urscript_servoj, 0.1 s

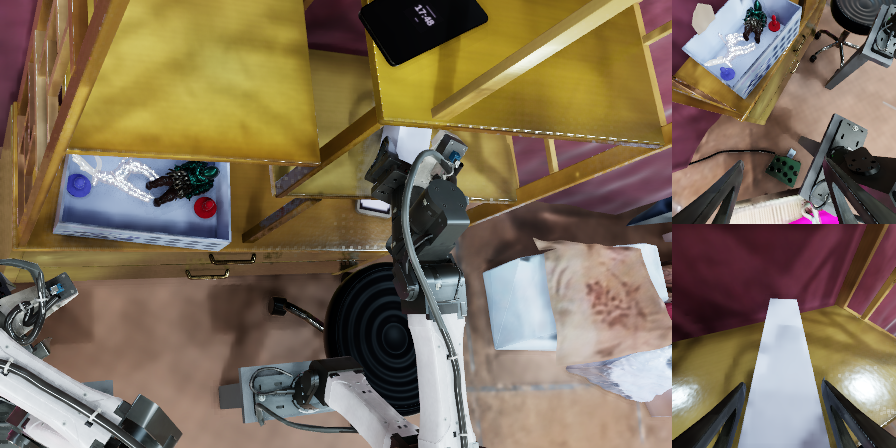R joints 1 59 66 -29 21 8, 337 -273 358, 88 -34 -35, -36 -93 0, 75. L joints 52 69 57 -95 32 118, 142 255 172, 27 -52 -81, -88 -47 1, 79. Camera 4 344 1217, 22 -47 -85, -11 -88 46
servoj([0.0167, 1.0350, 1.1596, -0.5123, 0.3692, 0.1424]) # right
rq_move(47) # right
servoj([0.8996, 1.2078, 0.9955, -1.6582, 0.5639, 2.0643]) # left
rq_move(36) # left

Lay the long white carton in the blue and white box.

servoj([0.0034, 1.0624, 1.1578, -0.5040, 0.3519, 0.1345]) # right
rq_move(50) # right
rq_move(35) # left
